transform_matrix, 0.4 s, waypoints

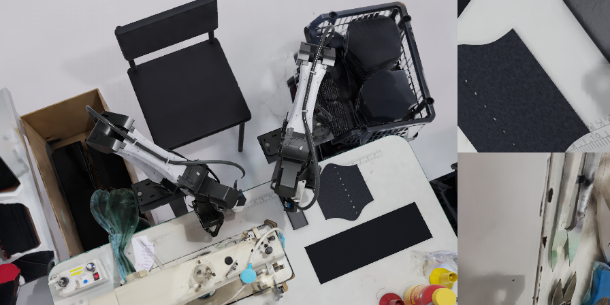R 185 -136 527, 54 -8 -84, 84 8 54, 34. L 184 169 593, 34 28 -90, -58 -69 -43, 33. Camera 449 -188 2189, -27 11 -96, 37 93 0
right matrix: -0.024 0.841 0.541 0.185 0.994 0.078 -0.076 -0.136 -0.106 0.536 -0.838 0.527; gripper: 0.034
left matrix: 0.739 -0.582 0.340 0.184 -0.670 -0.688 0.278 0.169 0.072 -0.434 -0.898 0.593; gripper: 0.033

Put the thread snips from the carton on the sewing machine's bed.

right matrix: -0.041 0.789 0.613 0.174 0.999 0.032 0.026 -0.126 0.001 0.614 -0.789 0.580
left matrix: 0.739 -0.582 0.340 0.184 -0.670 -0.688 0.279 0.169 0.072 -0.434 -0.898 0.593; gripper: 0.035
